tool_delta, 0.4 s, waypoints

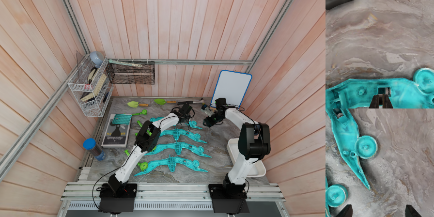R 331 791 548, -24 92 31, 79 0 61, 58. L 177 827 612, 30 77 57, 91 -6 -41, 4. Camera 886, 1 76 65, 100 -1 0

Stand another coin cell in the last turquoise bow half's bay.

R500500500500500500501 L491501515500498501497
